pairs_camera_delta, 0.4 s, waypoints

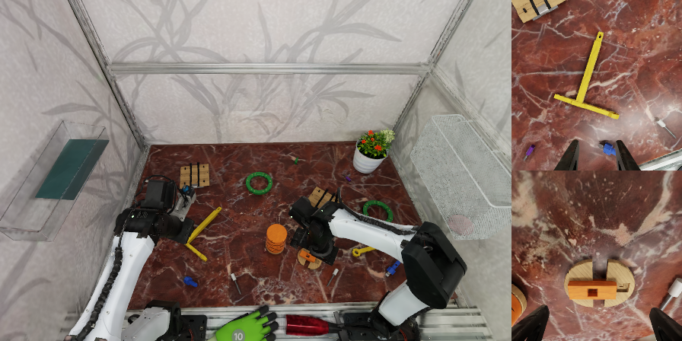R 183 272 857, 0 63 78, 88 37 -30, 93. L -206 168 769, 14 26 96, 94 26 -21, 33. Camera 885, 1 -63 -78

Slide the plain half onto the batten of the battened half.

R: position x=-5 y=+17 z=+1 rotation rx=-0.2 ry=+0.1 rz=-0.2 | L: position x=+0 y=-1 z=+1 rotation rx=-0.1 ry=+0.0 rz=-0.1 grip=+1
